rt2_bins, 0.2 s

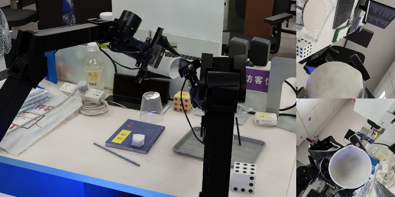R 413 -112 262, 67 68 29, 52 -14 -84, 87. L 453 -60 260, 1 -95 -31, 33 -29 90, 65. Camera -749 -468 699, 85 34 -39, 37 -93 0

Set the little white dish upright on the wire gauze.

0 128 128 128 128 128 128 1 128 127 131 124 130 128 85
